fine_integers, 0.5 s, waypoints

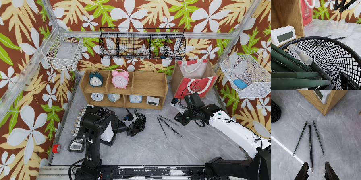R 279 -164 132, 37 28 -89, 64 -77 2, 30. L 282 66 47, 34 -92 -19, -94 -35 1, 83. Camera -124 97 872, 64 -1 -77, 0 -100 1
27885,-16391,13237,-27428,-10077,-6848,3005,28194,6585,4653,16355,-11220,13359,8321

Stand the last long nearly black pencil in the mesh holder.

28363,-13600,5554,-29188,-11510,220,3016,28178,6574,4649,16353,-11221,13351,7755
